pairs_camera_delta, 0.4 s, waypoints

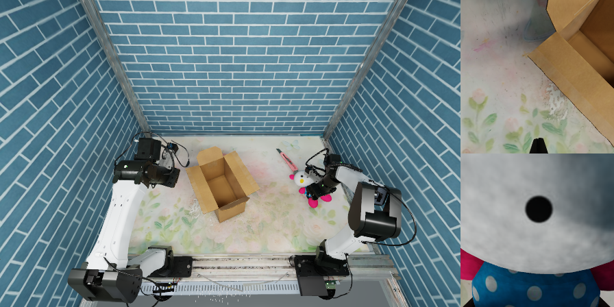R 408 195 907, -7 54 84, 92 -30 27, 72. L -218 87 720, 15 17 97, 96 23 -18, 0. Camera 880, 1 -64 -77

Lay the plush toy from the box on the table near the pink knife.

R: position x=+7 y=+23 z=+34 rotation rx=+1.6 ry=-1.5 rz=-1.0 grip=-6 | L: position x=+0 y=+0 z=+0
